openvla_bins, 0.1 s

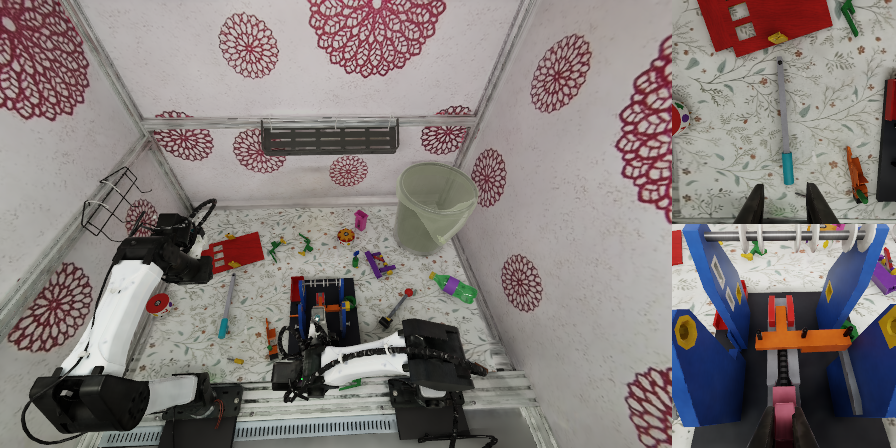R -44 303 756, -1 -24 97, 100 -2 1, 12. L -366 145 733, -1 38 92, 100 -3 2, 26. Camera 884, 0 -65 -76

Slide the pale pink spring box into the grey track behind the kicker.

127 126 127 130 128 128 69 128 128 128 128 128 128 69
